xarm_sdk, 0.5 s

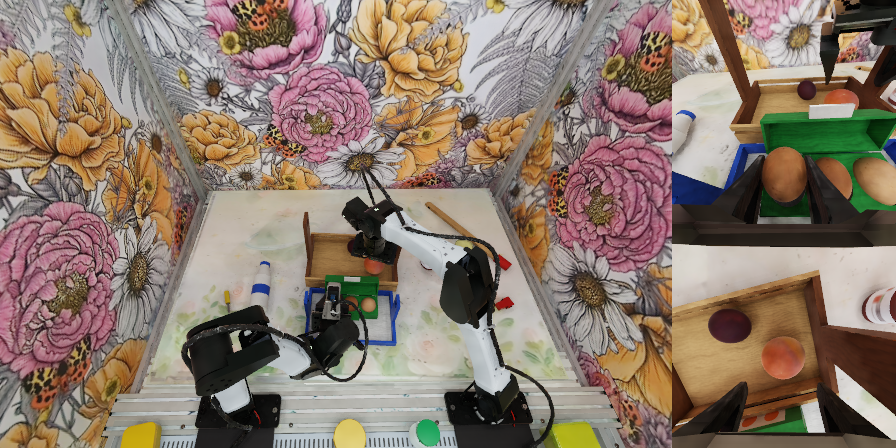R 385 -52 99, 21 -11 -97, -32 -95 4, 75. L 263 73 75, 95 -8 -29, -9 -100 -2, 40. Camera -126 71 889, 63 -1 -78, -1 -100 0
right.set_servo_cartesian([385.2, -52.1, 98.7, 177.7, -13.7, -17.9])
right.set_gripper_position(681)
left.set_servo_cartesian([263.3, 72.6, 75.3, -175.8, -73.0, -8.9])
left.set_gripper_position(363)

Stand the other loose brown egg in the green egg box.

right.set_servo_cartesian([397.7, -56.3, 70.0, 169.9, -17.8, -12.1])
right.set_gripper_position(689)
left.set_servo_cartesian([262.2, 70.4, 56.9, -178.2, -73.4, -7.2])
left.set_gripper_position(332)
